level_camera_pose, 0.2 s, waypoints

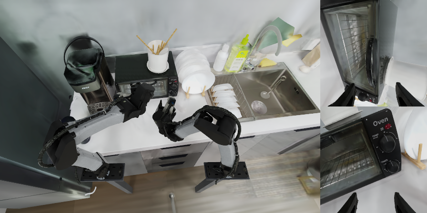R 19 778 523, 4 17 98, 94 32 -10, 54. L -115 659 527, -11 44 89, -5 -90 44, 58. Camera 899, -1 84 54, 100 1 0
R505695381504517598594532490054 L471665382489544589495410544058

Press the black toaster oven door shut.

done
